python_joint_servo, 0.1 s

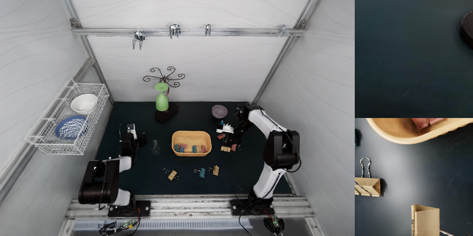R joints 2 108 87 -81 -26 -67, 301 -222 125, -21 42 -88, 88 -32 -36, 2. L joints 1 83 23 35 -2 -5, 382 319 102, 91 5 -42, 8 -99 7, 88. Camera -133 78 880, 64 -1 -77, -1 -100 1
right.servo_j([0.032, 1.883, 1.526, -1.422, -0.445, -1.172])
right.gripper.move(0.002)
left.servo_j([0.017, 1.447, 0.402, 0.608, -0.033, -0.089])
left.gripper.move(0.088)

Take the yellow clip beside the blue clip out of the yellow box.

right.servo_j([-0.215, 1.886, 1.478, -1.550, -0.447, -1.528])
right.gripper.move(0.000)
